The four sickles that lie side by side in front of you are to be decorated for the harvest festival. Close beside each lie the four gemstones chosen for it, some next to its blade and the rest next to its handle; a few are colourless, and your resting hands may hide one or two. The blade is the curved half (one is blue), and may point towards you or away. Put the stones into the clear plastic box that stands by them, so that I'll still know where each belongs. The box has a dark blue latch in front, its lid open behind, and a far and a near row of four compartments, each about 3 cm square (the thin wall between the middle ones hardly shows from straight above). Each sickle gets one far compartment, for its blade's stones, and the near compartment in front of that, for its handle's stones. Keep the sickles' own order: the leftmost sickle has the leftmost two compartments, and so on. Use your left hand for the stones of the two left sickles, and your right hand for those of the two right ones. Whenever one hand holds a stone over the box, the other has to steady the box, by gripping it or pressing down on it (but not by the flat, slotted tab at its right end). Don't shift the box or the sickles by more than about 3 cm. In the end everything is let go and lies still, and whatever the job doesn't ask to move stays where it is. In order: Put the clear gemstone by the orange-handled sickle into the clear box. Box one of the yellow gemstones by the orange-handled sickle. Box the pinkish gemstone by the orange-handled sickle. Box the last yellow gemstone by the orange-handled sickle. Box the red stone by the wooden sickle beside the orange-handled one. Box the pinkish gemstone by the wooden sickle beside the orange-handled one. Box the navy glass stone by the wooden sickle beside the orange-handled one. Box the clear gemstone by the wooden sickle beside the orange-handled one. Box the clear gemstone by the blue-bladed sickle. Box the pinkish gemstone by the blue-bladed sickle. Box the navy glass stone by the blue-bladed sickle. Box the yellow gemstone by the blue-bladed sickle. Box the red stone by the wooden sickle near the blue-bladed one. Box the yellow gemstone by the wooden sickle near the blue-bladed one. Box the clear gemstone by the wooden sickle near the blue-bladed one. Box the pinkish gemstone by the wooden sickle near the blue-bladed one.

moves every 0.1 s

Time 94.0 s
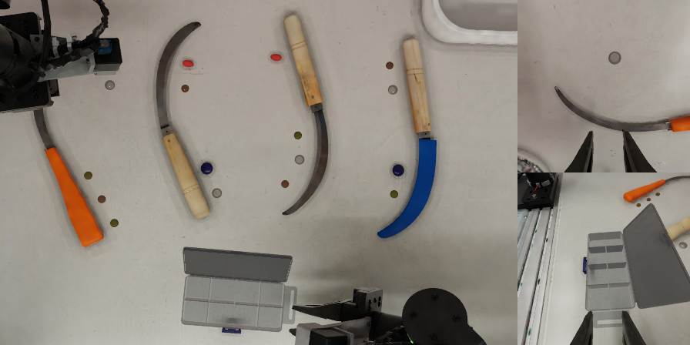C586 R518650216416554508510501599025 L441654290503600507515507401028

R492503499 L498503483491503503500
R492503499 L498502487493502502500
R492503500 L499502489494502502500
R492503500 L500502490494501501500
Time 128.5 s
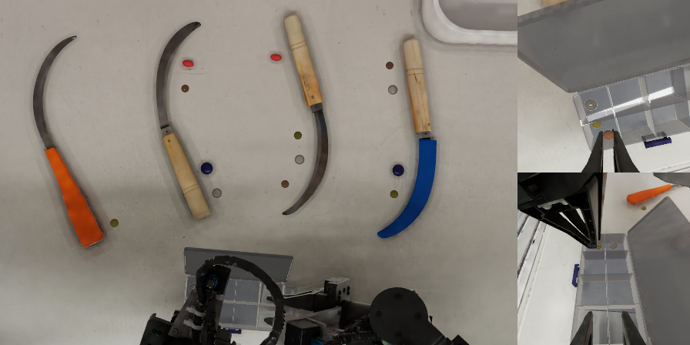C586 R510659218412547509508498600025 L490660216509595529594502467011

L500497499500500500516
L500485500500500500511
L500474500
L494471507499504501500
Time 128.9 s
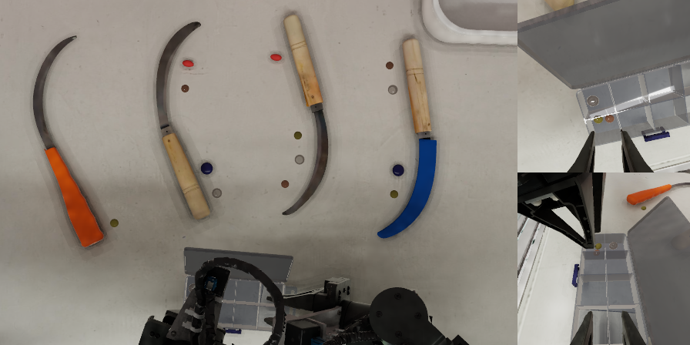C586 R510659218412547509508498600025 L490657215509595529594502466024

L488473514498507501500
L477484521496514504500
L470492525494519506500
L470496524493525506500
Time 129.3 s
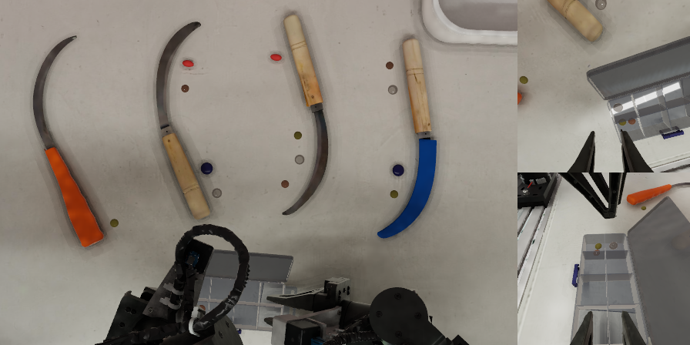C586 R510659218412547509508498600025 L484652222508596528592504461024

L472499522492528506500
L473500520491530506500
L474501520491531505500
L475501521491531504500
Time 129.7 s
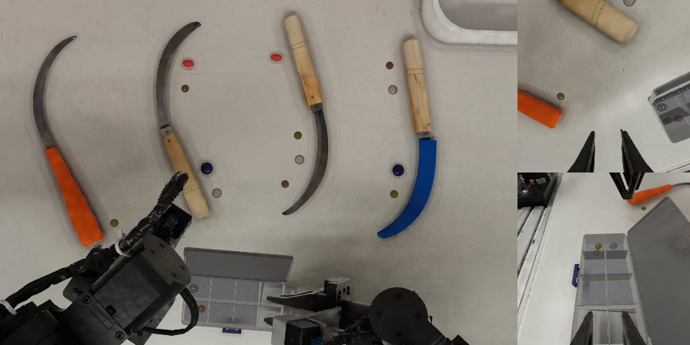C586 R510659218412547509508498600025 L471652232505598519580507441024

L477501523492531504500
L480504522492531504500
L482507521491531503500
L486511517491531503500
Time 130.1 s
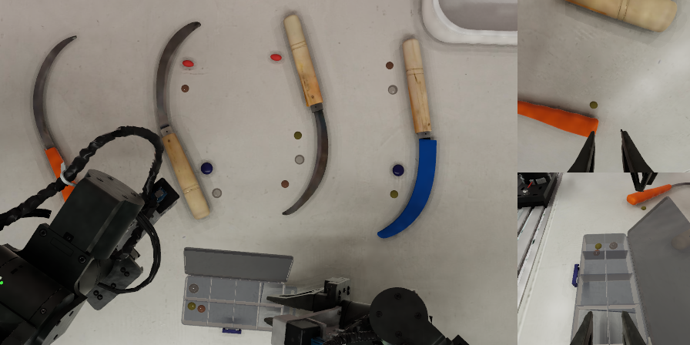C586 R510659218412547509508498600025 L462654240502599512563508423024

L490513513491530502500
L495513508492529502500
L498513506492528502500
L501511504493523501500
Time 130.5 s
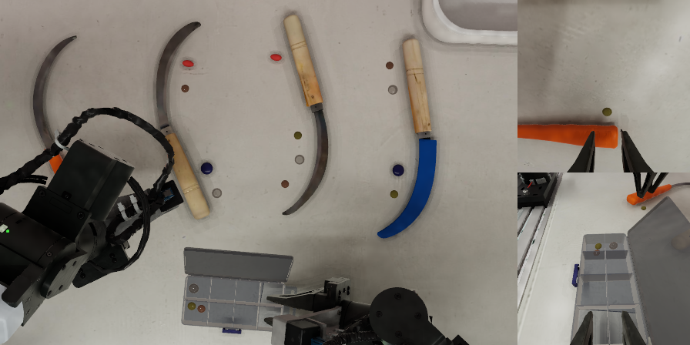C586 R510659218412547509508498600025 L459659243499600505541505409024

L501511503494517500500
L501509502496511499500
L502508503497506498500
L503506503498503497500
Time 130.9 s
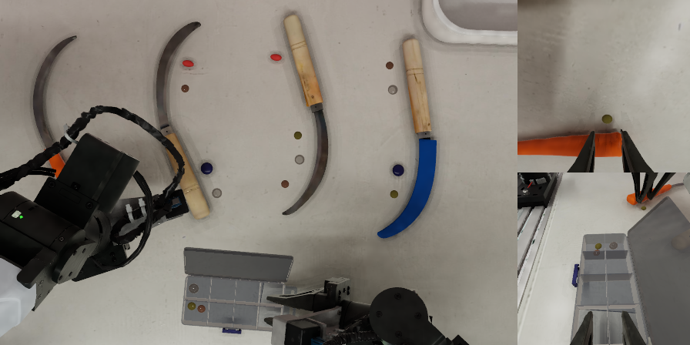C586 R510659218412547509508498600025 L459662243497600502531503405024

L502505502498502497500
L502503501498501497500
L501503500497501498500
L501504499497500498500
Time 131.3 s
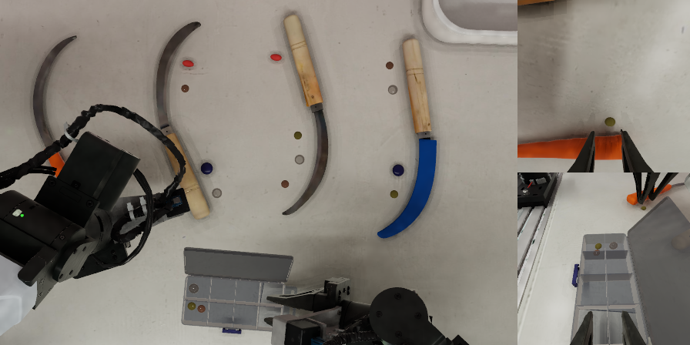C586 R510659218412547509508498600025 L459662244498600503530503405024

L501504498497500498500
L502506499497500498500
L502507499498500498500
L502509499
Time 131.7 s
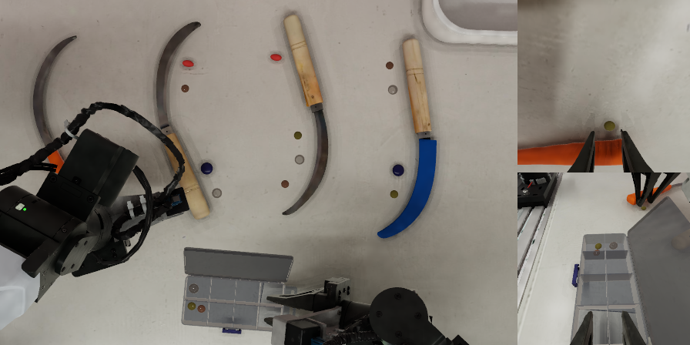C586 R510659218412547509508498600025 L459664244498600501530502405024

L502508499
L501507498
L501504498
L501503498
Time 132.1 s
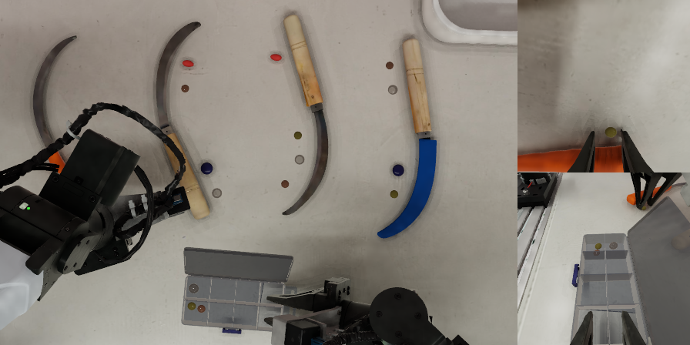C586 R510659218412547509508498600025 L459665244499600501530502405024

L501502498
L501502497
L500502497
L500501498
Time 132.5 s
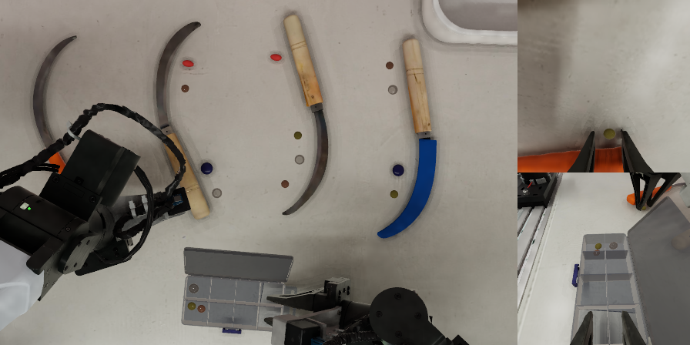C586 R510659218412547509508498600025 L459666244499600501530501405024

hold
hold
hold
hold
L500500500500500500482
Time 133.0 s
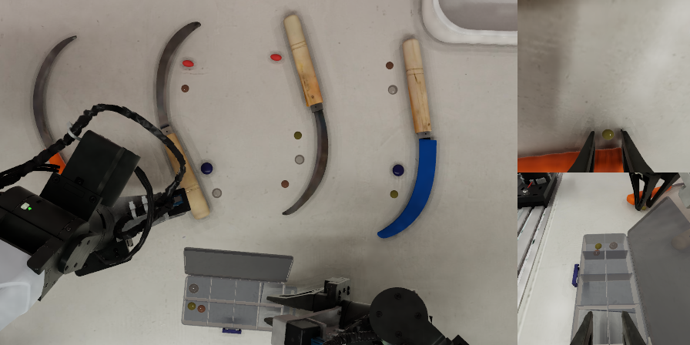C586 R510659218412547509508498600025 L459666244499600500530501405020

L500500500500500500482
L500500500500500500491
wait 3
L500494500500499499500
L500488499501497499500
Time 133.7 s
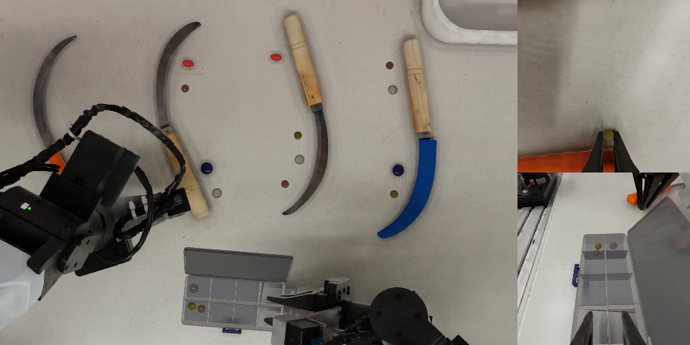C586 R510659218412547509508498600025 L459666244500600500530500405010

L506475493502491498500
L512463489504486496500
L521459482506482495500
L529463476506480494500
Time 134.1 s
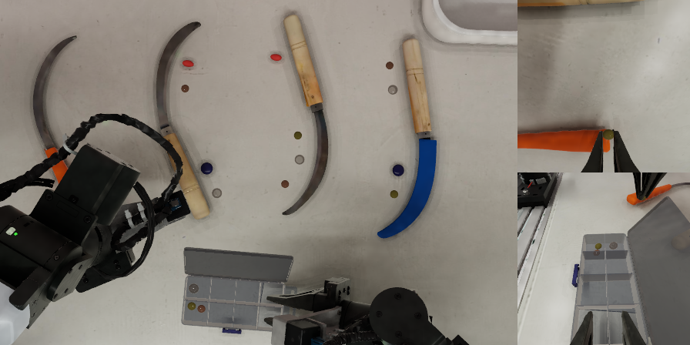C586 R510659218412547509508498600025 L462658240502600504540502408010

L532474471505478494500
L530483468504476494500
L527488466504475495500
L527490468505474495500
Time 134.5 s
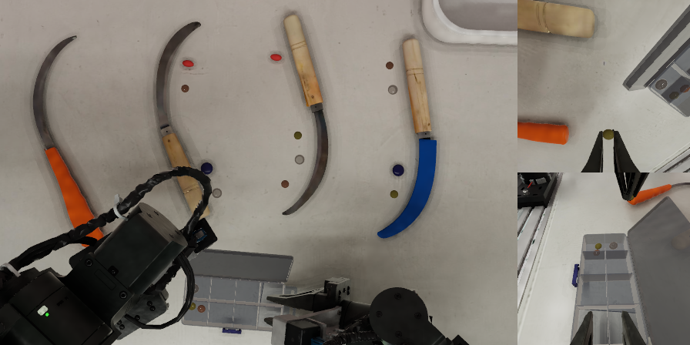C586 R510659218412547509508498600025 L473654229506600507555502416010

L526490471507474495500
L525490473508473494500
L521493477509473494500
L519494482509472493500
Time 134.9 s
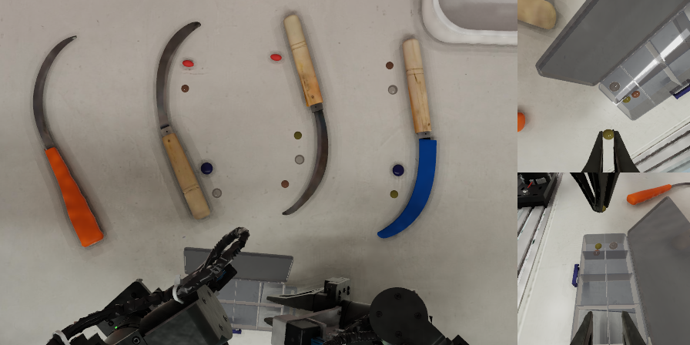C586 R510659218412547509508498600025 L481653217507599511569503428010

L516498489509472493500
L515500495510472493500
L513501500511473492500
L512503503511474492500
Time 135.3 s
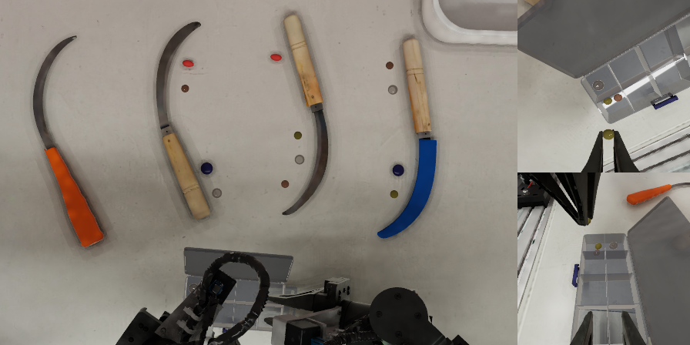C586 R510659218412547509508498600025 L485655213508598518584503445010

L510504505510475493500
L509504507510476493500
L509504507508482495500
L507504507507487496500
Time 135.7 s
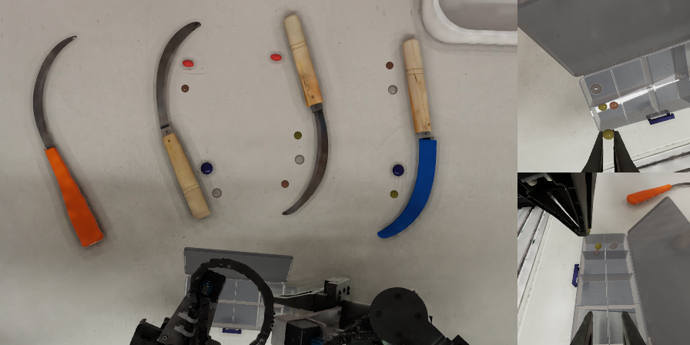C586 R510659218412547509508498600025 L487657213508597523592502461010

L506502507506492497500
L504500506506495498500
L502498505506497499500
L501498505505498500500
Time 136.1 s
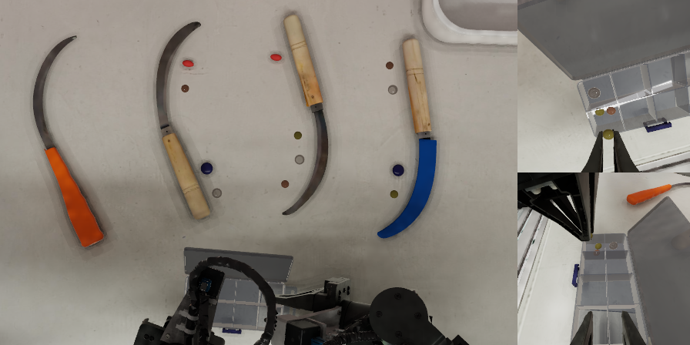C586 R510659218412547509508498600025 L488658213509596525594500466010

L501501505505499500500
L501504505505499500500
L501504504504499500500
L501502503504499500500
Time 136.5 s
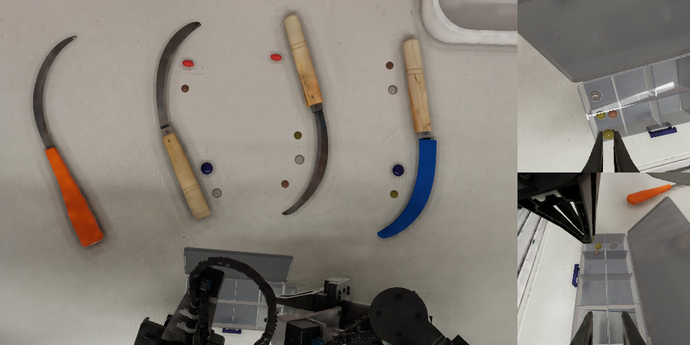C586 R510659218412547509508498600025 L488659214508596526594501466010

L501499503504499499500
L501499503503499499500
L500499503503499499500
L501498503503499499500
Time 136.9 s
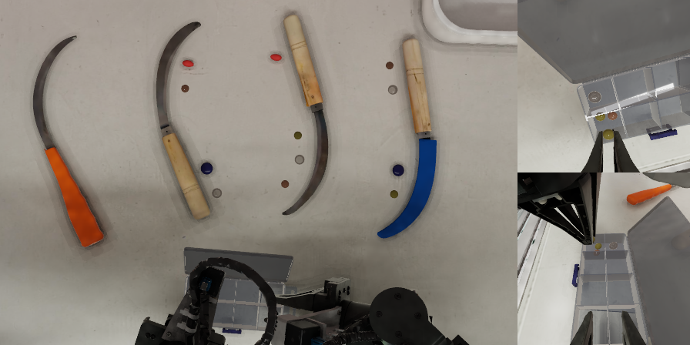C586 R510659218412547509508498600025 L488660214508596527594501467010

L501498502
L501497501
L500498501
hold
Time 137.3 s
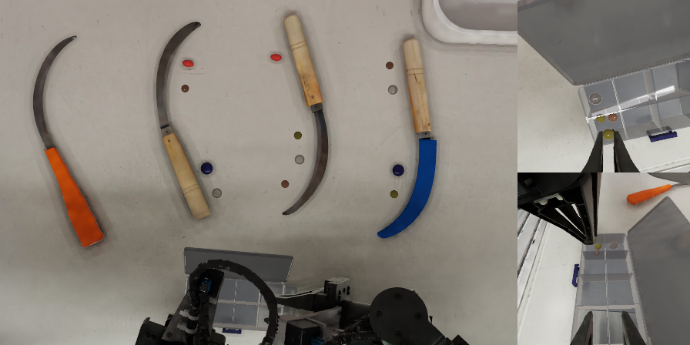C586 R510659218412547509508498600025 L488660215508595529595502467010

hold
L501498500
L501498500
L501498500
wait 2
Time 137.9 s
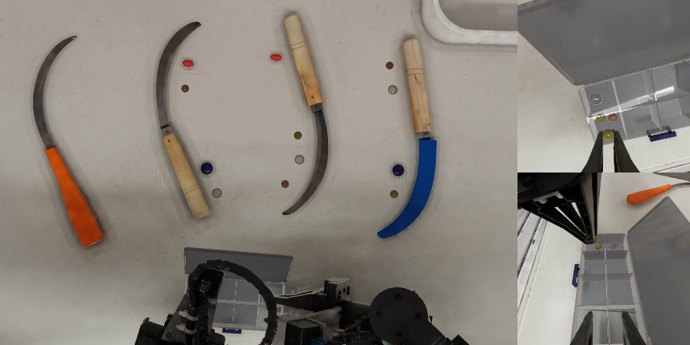C586 R510659218412547509508498600025 L488659215509595529595501467010

hold
hold
L500499500500500500516
L500498500500500500516
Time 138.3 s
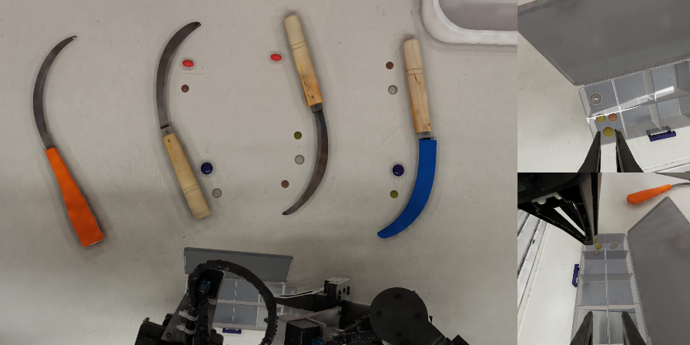C586 R510659218412547509508498600025 L488659215509595529595501467019

L500486500500500500511
L500475500
L501469509500503500500
L500470517500506501500
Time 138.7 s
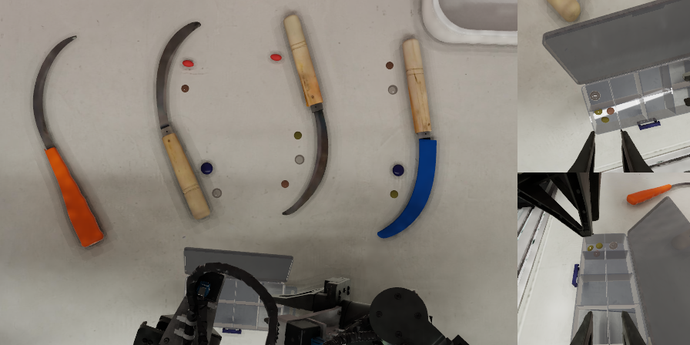C586 R510659218412547509508498600025 L489652216511595530594500467024

L497475526499511502500
L494478531499515503500
L496478532498519502500
L500477531498521501500
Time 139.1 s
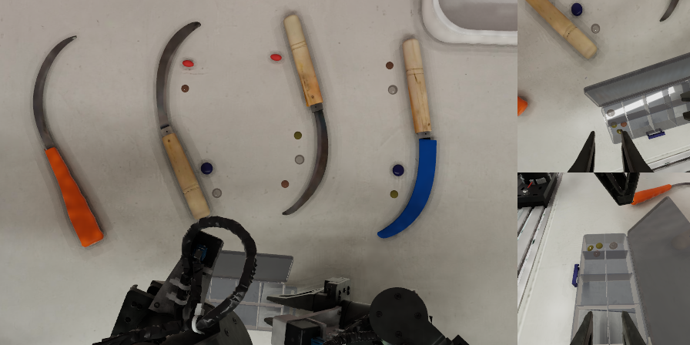C586 R510659218412547509508498600025 L487646225511595530592502461024

L502478533498523500500
L503482533498523500500
L502490534497524501500
L502497534497524502500
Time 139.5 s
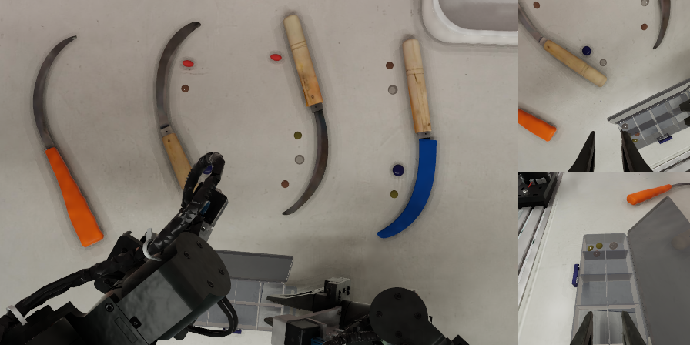C586 R510659218412547509508498600025 L487639238517594529585501447024

L503501535497524502500
L504502537497524501500
L505503538498524499500
L505505539498523499500
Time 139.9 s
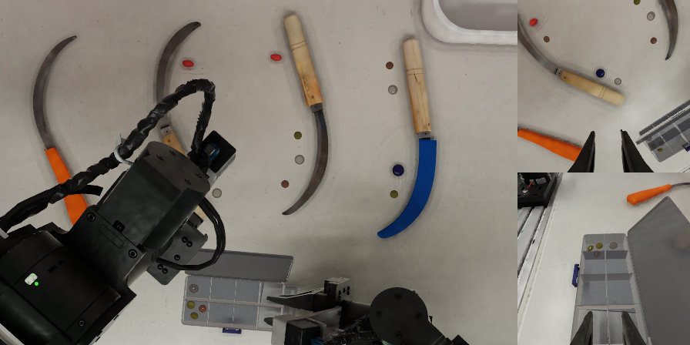C586 R510659218412547509508498600025 L485638252519595525573503432024

L505508538498523498500
L506510538498523498500
L506512538498523498500
L505513538498523497500
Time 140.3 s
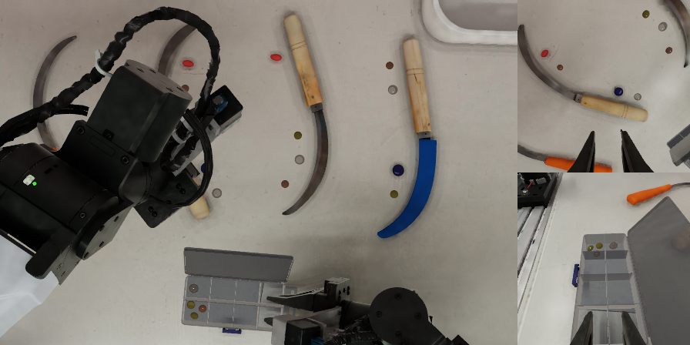C586 R510659218412547509508498600025 L485641266523595521560503420024

L505515537498523497500
L504516536498523497500
L504518535497522497500
L504519535497522497500
